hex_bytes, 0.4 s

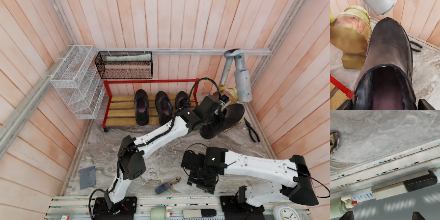R 155 739 170, -7 98 -16, 93 0 -36, 61. L 262 585 450, 69 53 50, 59 -1 -81, 68. Camera 871, 1 77 64, 100 -1 0

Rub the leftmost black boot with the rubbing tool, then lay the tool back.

80080080080080080058D81281588F7FA81380CB4B
